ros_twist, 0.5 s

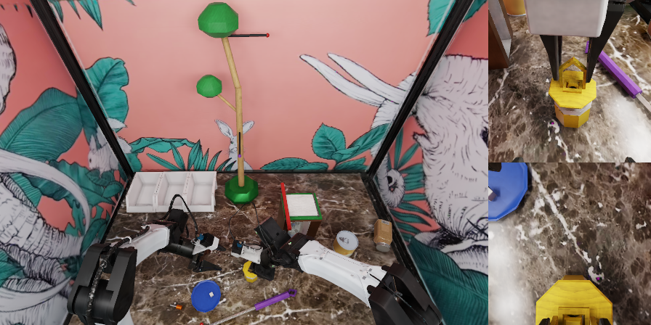R 266 0 86, 12 49 -86, 97 -24 1, 29. L 283 104 105, -13 -90 -41, -99 14 0, 59. Camera -48 15 882, 70 1 -71, 0 -100 -1

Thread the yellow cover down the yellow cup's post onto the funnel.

right_twist: {linear: {x: -0.001, y: 0.000, z: -0.006}, angular: {x: 0.00, y: 0.00, z: 0.00}}
right_gripper: {position: 0.000}
left_twist: {linear: {x: 0.000, y: 0.000, z: 0.000}, angular: {x: 0.01, y: 0.00, z: 0.00}}
left_gripper: {position: 0.059}
